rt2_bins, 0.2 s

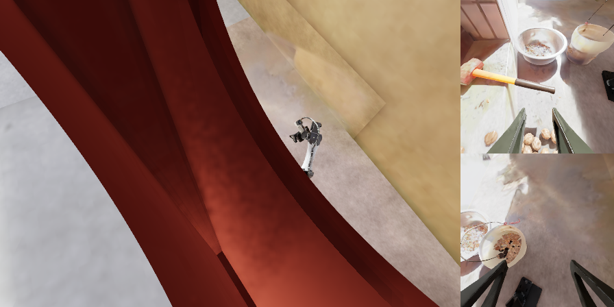R -7 -420 382, 32 -65 -69, -90 -43 -1, 93. L 387 87 257, 21 -80 -56, -96 -28 3, 41. Camera 608 384 1904, -7 -43 -90, -99 17 0

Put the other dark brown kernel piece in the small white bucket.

0 128 128 128 128 128 128 0 144 167 126 137 128 141 144
